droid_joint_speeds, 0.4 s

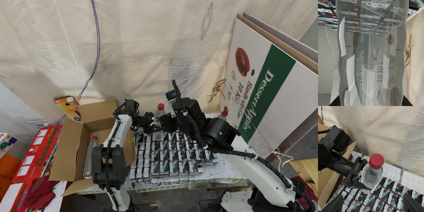R joints 47 82 103 -55 19 11, 301 12 466, 78 36 -52, 42 -91 1, 79. L joints -5 105 88 -55 62 -114, 373 48 284, 7 -90 -44, 99 10 -6, 56. Camera -50 59 916, 66 -2 -75, -5 -100 -2

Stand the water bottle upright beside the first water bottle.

[0.00, 0.01, 0.01, -0.01, 0.00, 0.00, 0.15, -0.02, 0.00, 0.01, -0.01, 0.00, 0.00, 0.83]
